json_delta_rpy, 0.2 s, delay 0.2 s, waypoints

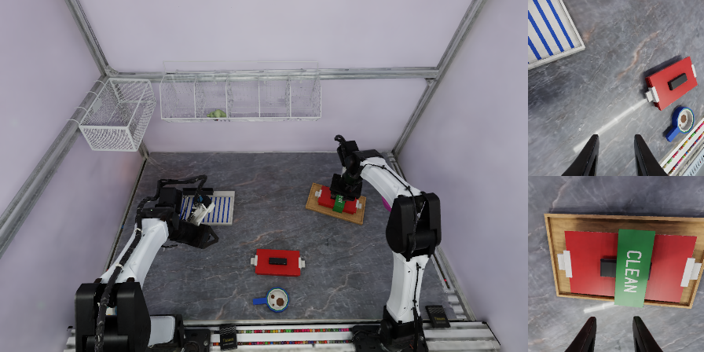R 442 -231 94, 17 4 -98, -32 -94 -9, 33. L 266 215 127, 22 -53 -82, -44 -80 40, 33. Camera -118 63 894, 64 -2 -77, -2 -100 1

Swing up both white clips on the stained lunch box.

{"right": {"position": {"x": -98.9, "y": 52.1, "z": 10.0}, "rotation": {"roll": 25.3, "pitch": -5.3, "yaw": 9.0}}, "left": {"position": {"x": -21.7, "y": -79.6, "z": -60.0}, "rotation": {"roll": -23.7, "pitch": 25.4, "yaw": 1.2}, "grip": 0.34}}
